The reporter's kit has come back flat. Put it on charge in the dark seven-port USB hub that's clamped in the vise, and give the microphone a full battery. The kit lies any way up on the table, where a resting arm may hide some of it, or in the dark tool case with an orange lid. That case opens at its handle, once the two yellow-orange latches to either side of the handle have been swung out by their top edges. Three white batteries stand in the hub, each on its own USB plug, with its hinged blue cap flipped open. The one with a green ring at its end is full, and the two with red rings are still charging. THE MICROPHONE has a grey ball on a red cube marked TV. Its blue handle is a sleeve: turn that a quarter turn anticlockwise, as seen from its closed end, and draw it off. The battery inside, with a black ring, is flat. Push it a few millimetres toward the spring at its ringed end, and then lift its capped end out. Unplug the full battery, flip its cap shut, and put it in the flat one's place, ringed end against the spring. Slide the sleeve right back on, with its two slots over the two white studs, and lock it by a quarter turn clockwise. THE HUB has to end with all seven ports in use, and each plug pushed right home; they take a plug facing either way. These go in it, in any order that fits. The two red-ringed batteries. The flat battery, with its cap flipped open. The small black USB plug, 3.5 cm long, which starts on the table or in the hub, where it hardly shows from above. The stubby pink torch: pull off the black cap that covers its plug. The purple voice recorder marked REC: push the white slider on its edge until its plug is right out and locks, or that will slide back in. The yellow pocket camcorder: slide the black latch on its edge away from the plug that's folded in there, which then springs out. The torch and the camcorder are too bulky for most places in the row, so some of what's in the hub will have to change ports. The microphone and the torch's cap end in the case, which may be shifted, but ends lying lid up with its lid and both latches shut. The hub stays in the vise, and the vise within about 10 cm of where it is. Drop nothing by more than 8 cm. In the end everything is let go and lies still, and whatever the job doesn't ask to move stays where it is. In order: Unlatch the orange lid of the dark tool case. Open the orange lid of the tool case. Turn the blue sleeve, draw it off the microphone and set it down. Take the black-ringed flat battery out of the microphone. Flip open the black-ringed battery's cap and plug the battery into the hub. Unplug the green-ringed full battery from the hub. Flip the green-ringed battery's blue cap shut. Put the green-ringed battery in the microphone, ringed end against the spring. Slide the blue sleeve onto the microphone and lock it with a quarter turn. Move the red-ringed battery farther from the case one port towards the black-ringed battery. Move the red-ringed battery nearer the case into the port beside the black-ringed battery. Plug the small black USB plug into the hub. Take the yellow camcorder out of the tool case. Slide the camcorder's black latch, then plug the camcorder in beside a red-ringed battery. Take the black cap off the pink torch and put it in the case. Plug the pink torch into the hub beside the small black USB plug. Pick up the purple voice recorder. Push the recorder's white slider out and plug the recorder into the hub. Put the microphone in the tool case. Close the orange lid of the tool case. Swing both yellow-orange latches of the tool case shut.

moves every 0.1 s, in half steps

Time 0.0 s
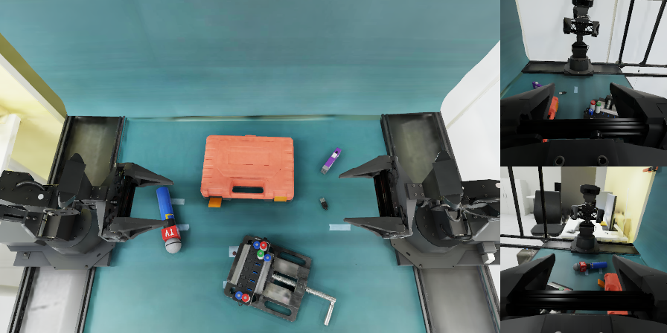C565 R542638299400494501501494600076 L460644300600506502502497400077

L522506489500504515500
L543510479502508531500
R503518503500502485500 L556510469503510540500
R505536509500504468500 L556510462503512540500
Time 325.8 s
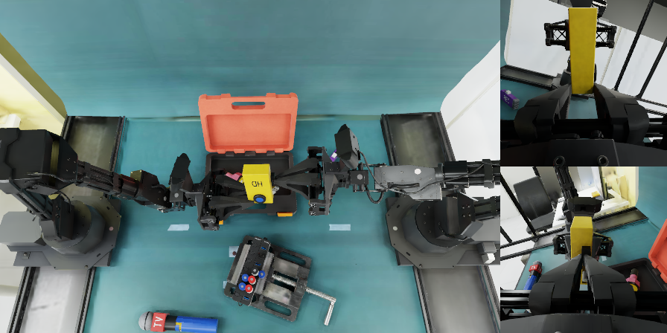C565 R511652314401514509512526596000 L501666310599483498493471405029

R500490504 L501504496
R499492504 L501502496
R499494502 L501504498
R499494502
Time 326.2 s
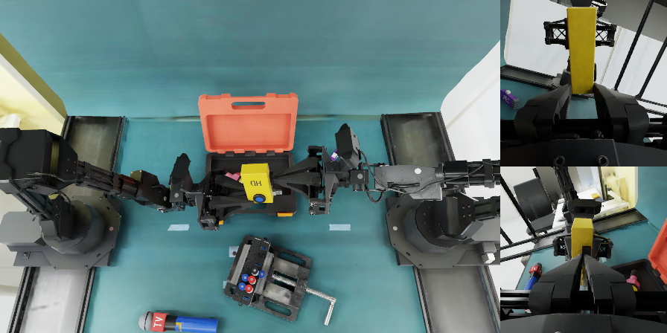C565 R511651314401512509512527596000 L501666310599484498493471405029

R499494502
hold
R501516496 L499492504
R502516494 L500492506
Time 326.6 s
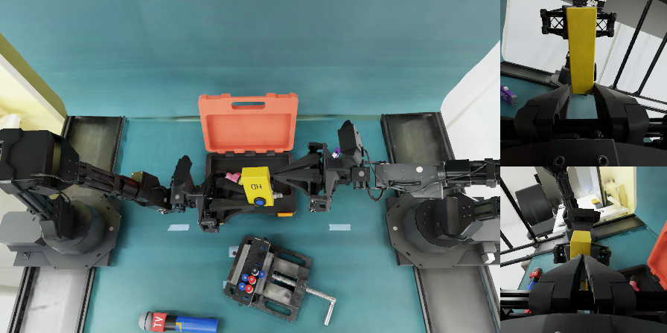C565 R511648315401510510512527596000 L501667309599485497492470405029

R502516494 L499492508
R501514498 L498494506
R501512496 L499494504
R501512498 L500494504
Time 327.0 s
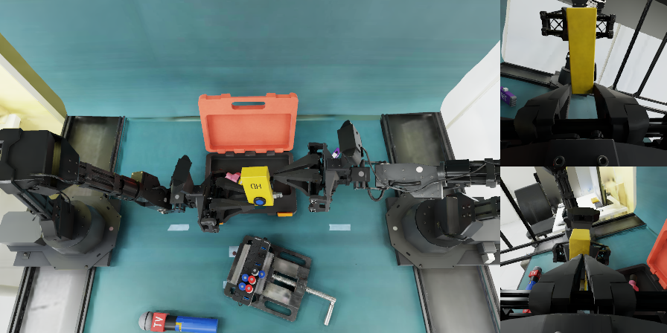C565 R511649315401511510512526596000 L501667309599484497492470405029

R501512496 L500496504
R501510496 L499496502
R499504497 L499496502
hold
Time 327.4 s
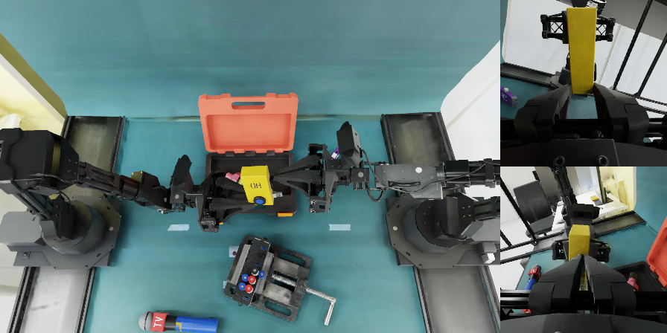C565 R511650315401512510513526596000 L501666310599484497492470405029

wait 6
R529498497500500500540
R559490494500498500540
R553490498500500500540
R535508482504494501529 L492500529503490510490
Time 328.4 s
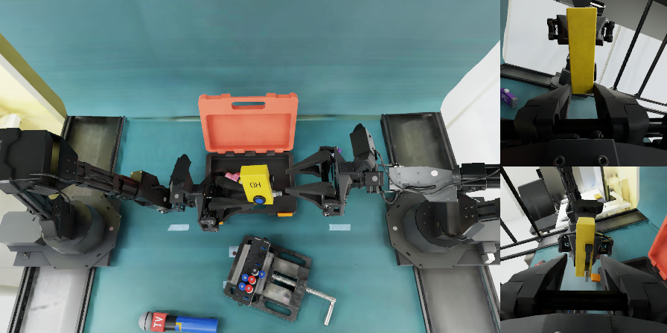C565 R518650312401512507510527596048 L501666310599485498493470405029

R521534463506488502516 L485498559505482519490
R515534458506486502506 L485496563505480519490
R504536448504484501500 L486502557506480522490
R496544447504484501500 L486508544507484525490
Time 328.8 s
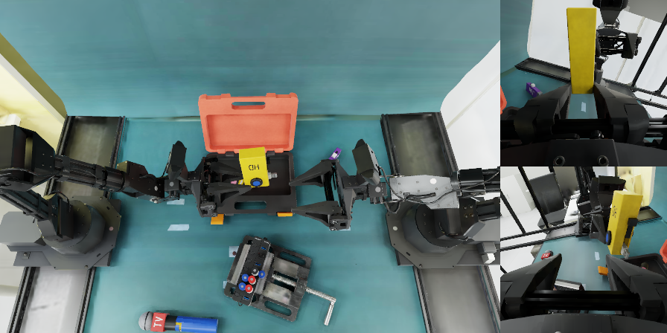C565 R520656304401511499501523597059 L498665320600496509507473404029

R491548442504482501500 L486508540507486525490
R492550441502484501500 L488512534507488526490
R492552441504484501500 L492516525505490530490
R494552441504484501500 L495514517503492529490
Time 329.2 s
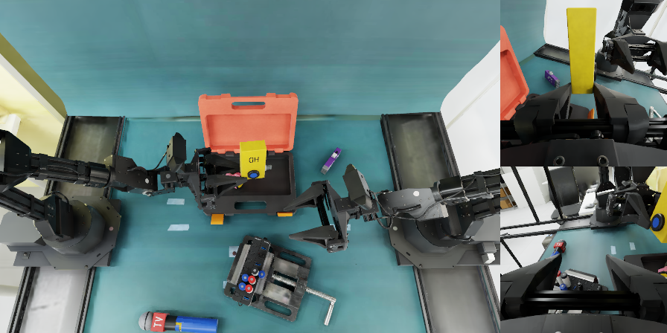C565 R518665293401511487490520597059 L496668326598513516519478404029

R497554443504484501500 L499512508505494530490
R499556444506486502500 L504508500506498528490
R500554446508488501500 L507506492505500526490
R506554447508488501500 L513504479504504527490
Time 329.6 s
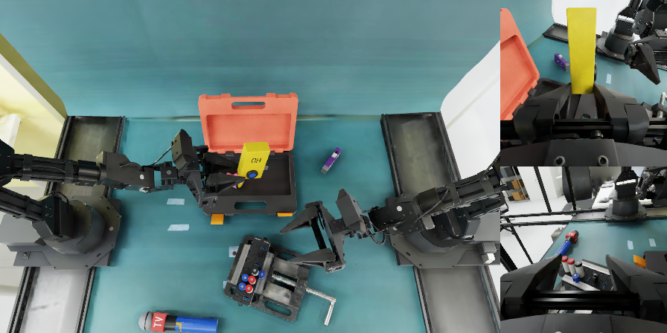C565 R517675282403510478480515597059 L495671327593531519525483405029

R510558448510488502500 L514504471504506527490
R513556451510488502500 L513502467504508527490
R521558454514490503500 L515502458504510527490
R527558455516490504500 L514500454504510527490
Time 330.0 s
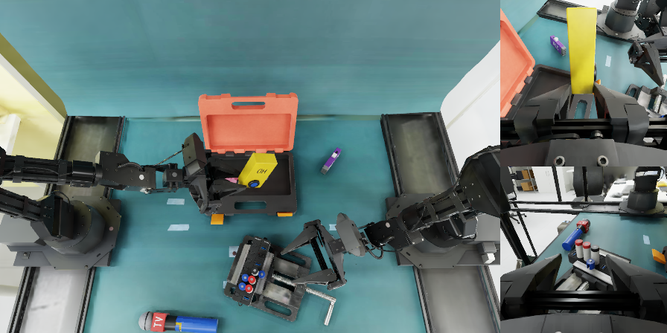C565 R519685273405511472472507596059 L495674322587547517524489404029

R531558456516492504500 L514498454503510525490
R521536474509494504500 L513498441501514529490
R513514494 L513498430504518534490
R505502509 L512492416505522536490
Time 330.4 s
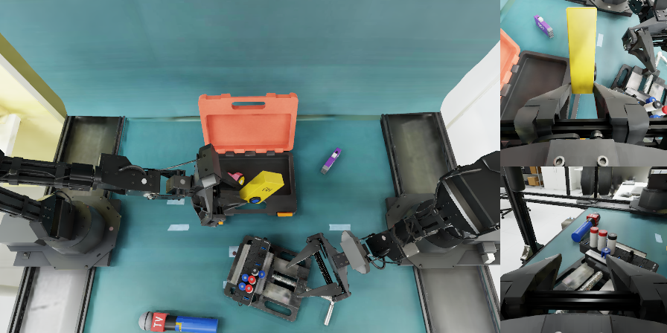C565 R522691267406510468468501595059 L495675312577563511518495402029

R504500510 L508492411507522537490
R504500510 L504494409507524537490
R503500510 L502496410507524537490
R503500510 L506498438503516525490
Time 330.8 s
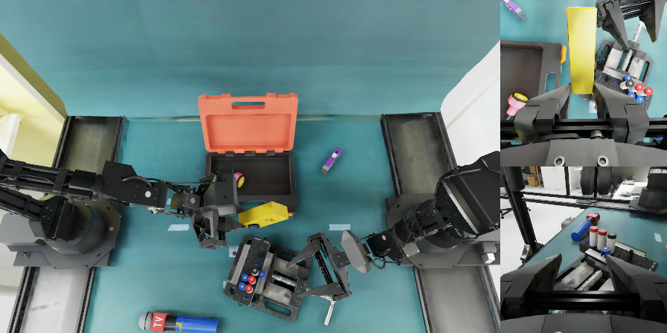C565 R523691268406510469469501595059 L494675297562579504506500400029

R500498506 L502494436504518523490
R501496503 L499494428506520528490
L501494440504518521490
L498494430505520524490
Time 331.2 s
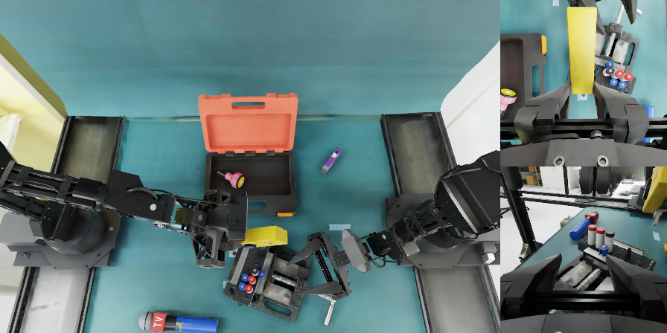C565 R523692269405511469469501595059 L493674288550587500497502400029

L498492426506520528490
R500496500 L501492440504516521490
L497494432505520524490
L496492425508522527490
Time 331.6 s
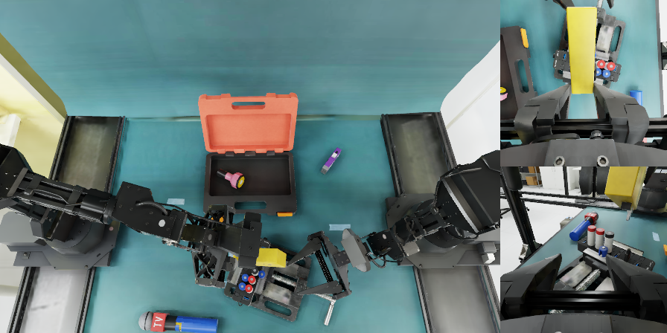C565 R523691269405510469469501595059 L491674278535594499487504401029

L495492416510526534490
L495496412510526534490
L499496439505518524490
L505500450506514522490
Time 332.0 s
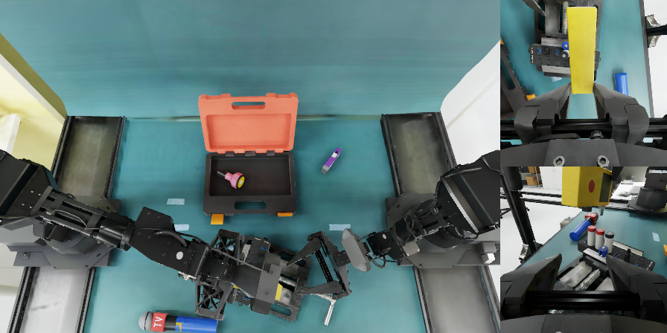C565 R523691269405510469469501595059 L489674266517599500474505404029

L510504454506514522490
L510506454506514522490
L506502464503512514490
L506508474503508508490
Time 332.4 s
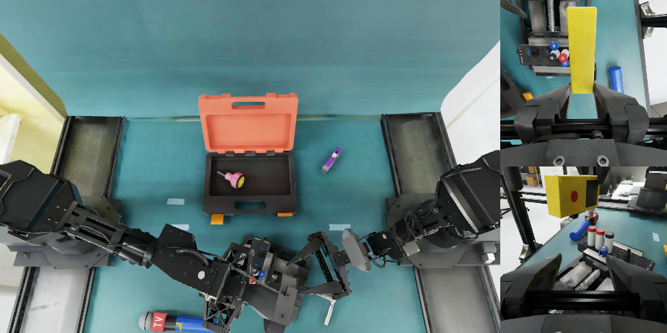C565 R523691269405510469469501595059 L490676261505600503468505405029

L507512483502504505490
L509512484502504505490
L509512484502504505490
L507512483501506503490
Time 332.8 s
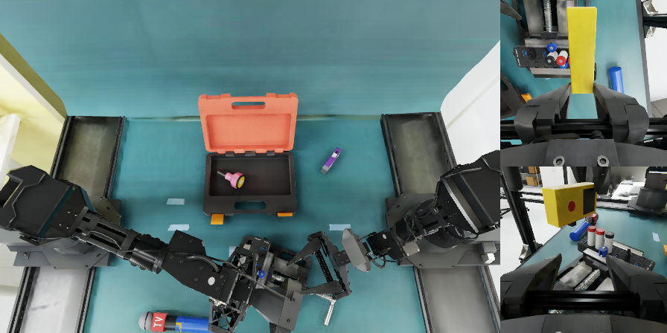C565 R523691269405510469469501595059 L491678260502600504467505406029

L506512485501506503490
L507510483501506503490
L506506485
L503500486
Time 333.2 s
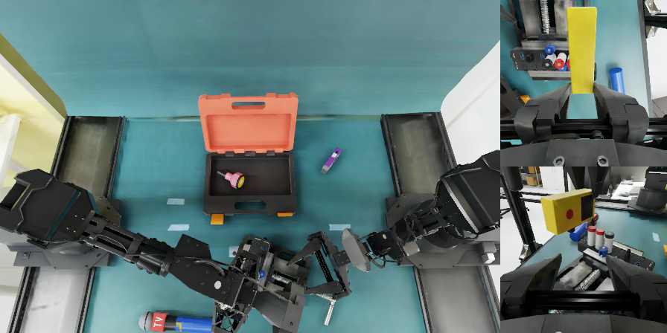C565 R523691269405510469469501595059 L491681259500600505466505406029

L501496487
L501494487
L501494487
L503496488
L501496492
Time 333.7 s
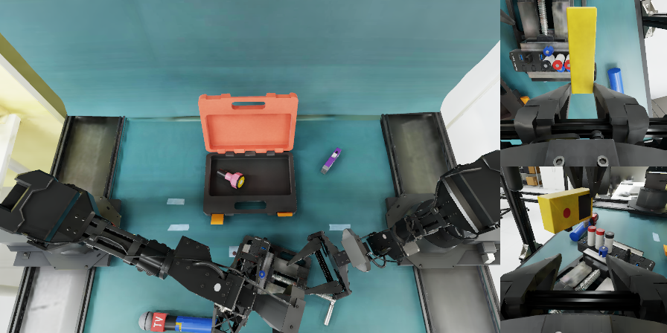C565 R523691269405510469469501595059 L492680258500600505465505406029

L501498496
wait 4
L498502499
L496504499
L496516499
